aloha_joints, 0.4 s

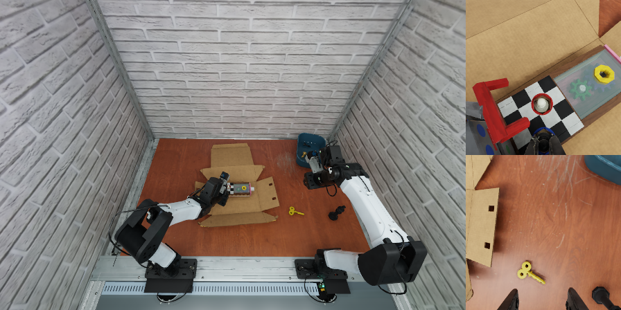R joints 4 74 71 -62 -2 -6, 298 -273 206, 41 8 -91, 19 -98 0, 42. L joints -34 87 34 11 -5 -3, 324 96 72, 66 -35 -66, -48 -88 -1, 8. Camera -124 64 901, 63 -1 -78, 0 -100 1
[-0.589, 1.517, 0.598, 0.198, -0.081, -0.054, 0.08, 0.078, 1.287, 1.238, -1.076, -0.040, -0.104, 0.44]

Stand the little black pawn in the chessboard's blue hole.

[-0.592, 1.543, 0.594, 0.221, -0.086, -0.052, 0.05, 0.078, 1.287, 1.238, -1.076, -0.040, -0.104, 0.44]
